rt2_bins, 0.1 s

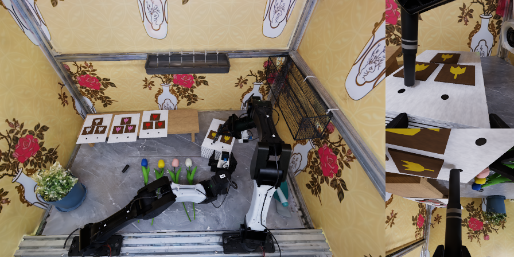R 413 -224 204, 15 77 -62, -99 17 -3, 15. L 360 -238 99, 99 -17 0, -17 -98 -4, 78. Camera -132 -97 878, 64 0 -76, -2 -100 -2

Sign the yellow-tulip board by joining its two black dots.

0 128 128 128 128 128 128 255 128 128 128 128 128 128 37
